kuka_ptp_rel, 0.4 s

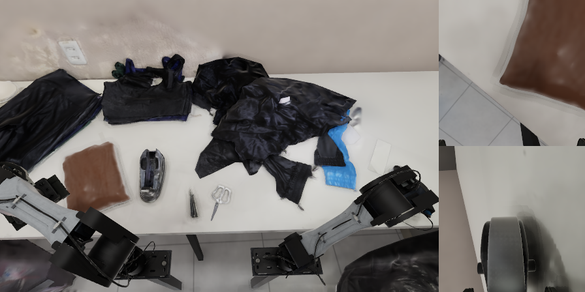R joints -67 123 51 47 -21 81, 251 -671 34, 66 -64 -40, -28 29 -92, 50. L joints 63 70 68 -69 7 20, 135 445 194, 25 21 -95, 67 -75 1, 91. Camera -120 -30 865, 54 0 -84, -2 -100 -1

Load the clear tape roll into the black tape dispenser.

R: PTP_REL {A1 -0.03, A2 0.08, A3 0.04, A4 0.08, A5 -0.13, A6 -0.04}
R: GRIP(48.4)
L: GRIP(92.2)
